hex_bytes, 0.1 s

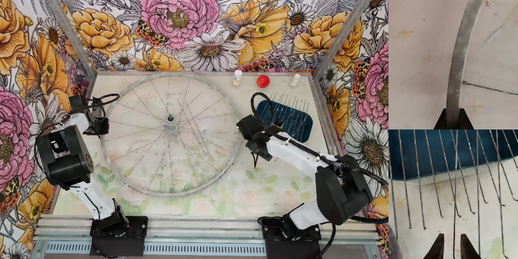R 270 838 411, 36 85 39, 76 -3 -65, 20. L -398 878 523, 0 91 42, 100 -1 1, 13. Camera 928, 0 86 51, 100 1 0

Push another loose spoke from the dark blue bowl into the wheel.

8077FA7F67FC80D801C6F79B8047D08318037A8E9A
